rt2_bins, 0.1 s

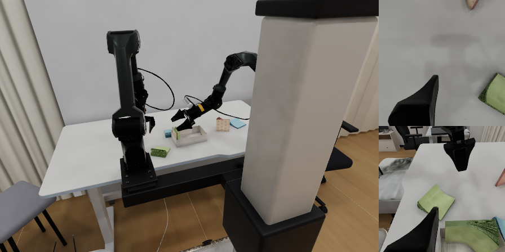R 327 79 114, -1 92 -40, 100 2 0, 99. L 329 270 104, 25 8 -96, -1 -100 -9, 99. Camera -637 305 638, 84 -26 -48, -30 -95 -2

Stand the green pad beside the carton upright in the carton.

0 134 121 127 124 134 115 0 127 126 127 128 129 134 0
